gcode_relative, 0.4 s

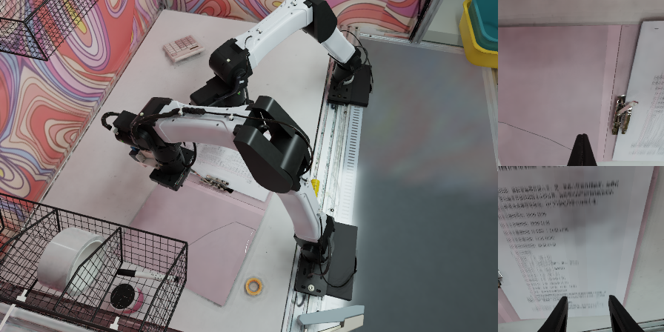R 267 39 80, -4 -6 -100, -17 -98 6, 40. L 361 238 96, -2 0 -100, -18 -98 0, 0. Camera 101 560 810, 13 -49 -86, -97 -25 0

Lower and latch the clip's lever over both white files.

T1 G91 G1 X0.2 Y-0.3 Z0.4 A0.0 B0.0 C0.0 S40.3
